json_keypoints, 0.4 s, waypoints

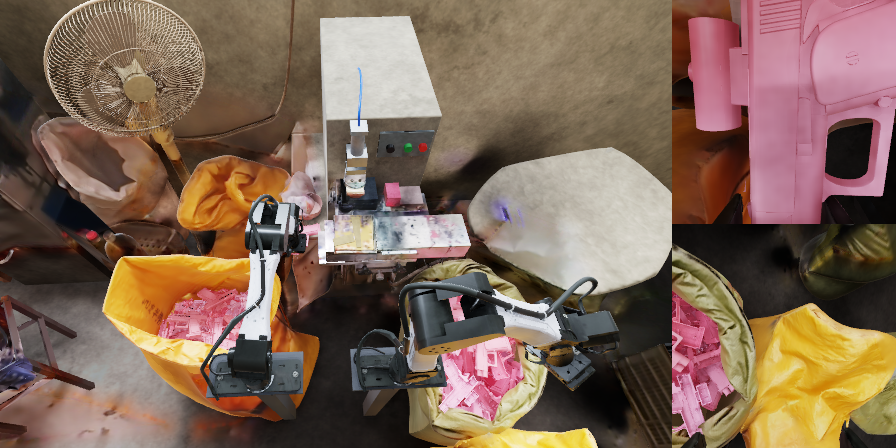R -27 -512 45, -19 -48 -86, -83 -38 40, 69. L 488 116 -280, 25 -3 -97, -10 -100 1, 41. Camera -176 1 888, 55 -3 -84, -5 -100 1
{"right": {"points": [-3.9, -453.9, 147.4, 10.3, -494.7, 27.0, -64.0, -528.4, 62.5]}, "left": {"points": [457.9, 120.0, -163.8, 484.6, 85.9, -279.8, 490.7, 146.8, -280.1]}}

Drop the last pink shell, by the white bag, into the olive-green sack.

{"right": {"points": [-3.8, -453.9, 147.3, 10.5, -494.6, 26.8, -64.2, -528.4, 62.5]}, "left": {"points": [455.6, 119.6, -156.6, 483.6, 105.7, -272.8, 485.6, 125.6, -273.0]}}
